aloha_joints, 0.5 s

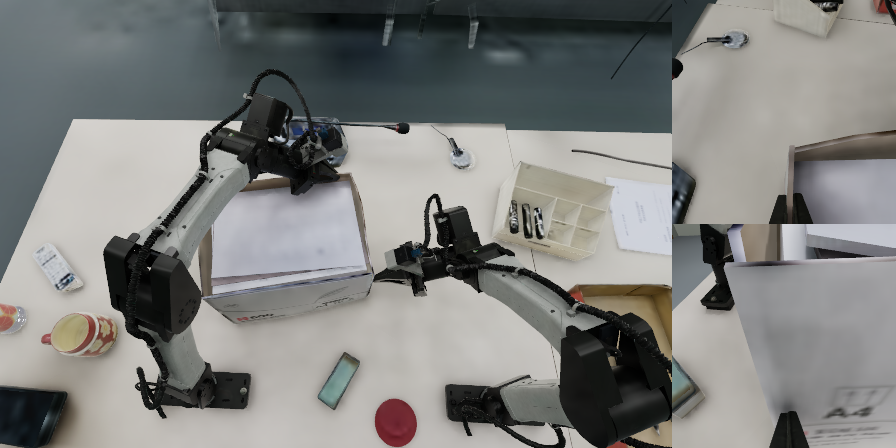R joints 21 94 48 -20 -69 -61, 230 -51 138, -20 92 -33, 98 19 -5, 0. L joints -17 116 103 -46 46 48, 427 50 210, 12 -80 -59, -98 -18 3, 4. Camera 58 26 835, 38 2 -92, 5 -100 0
[-0.304, 2.020, 1.800, -0.809, 0.805, 0.843, 0.04, 0.374, 1.636, 0.842, -0.347, -1.200, -1.063, 0.00]

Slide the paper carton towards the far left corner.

[-0.291, 2.005, 1.803, -0.820, 0.815, 0.849, 0.00, 0.461, 1.614, 0.800, -0.210, -1.231, -0.980, 0.00]
